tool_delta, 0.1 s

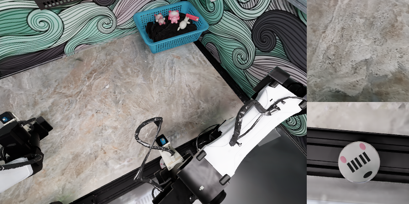R 62 579 53, -15 96 22, 85 2 53, 82. L -494 631 211, -58 53 62, 74 2 67, 94. Camera 700, 0 89 46, 100 0 0

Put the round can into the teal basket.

R500489552504500499501 L500500500500500500501
